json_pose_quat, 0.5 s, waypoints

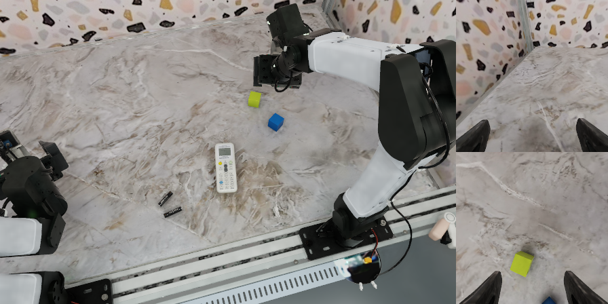R 401 -246 92, 53 6 -84, -17 -97 -17, 67. L 314 351 101, 86 46 -21, 44 -89 -14, 94. Camera -126 -4 698, 49 -12 -86, -25 -97 0
{"right": {"position": [0.401, -0.246, 0.092], "rotation": [0.061, -0.954, 0.104, -0.273], "gripper": 0.067}, "left": {"position": [0.314, 0.351, 0.101], "rotation": [0.197, -0.765, -0.135, -0.598], "gripper": 0.094}}

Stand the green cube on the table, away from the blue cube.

{"right": {"position": [0.397, -0.224, 0.083], "rotation": [0.019, -0.976, 0.207, -0.057], "gripper": 0.056}}
